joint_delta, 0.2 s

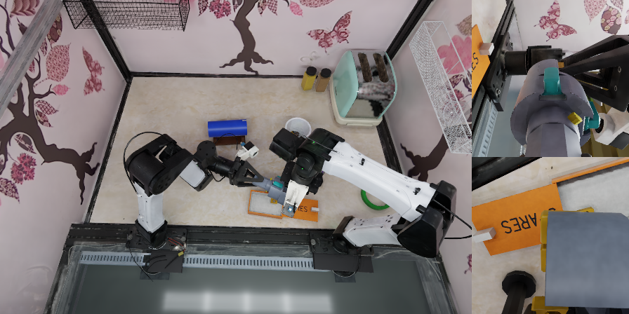R joints 52 78 69 -82 1 -107, 137 -142 164, 0 -2 -100, 40 92 -2, 23. L joints -38 112 31 85 75 -93, 164 -29 144, -39 -92 0, -2 1 100, 34. Camera -130 20 875, 46 3 -89, 3 -100 -2

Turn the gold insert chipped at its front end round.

R500499518502499500477 L500501502489497500466
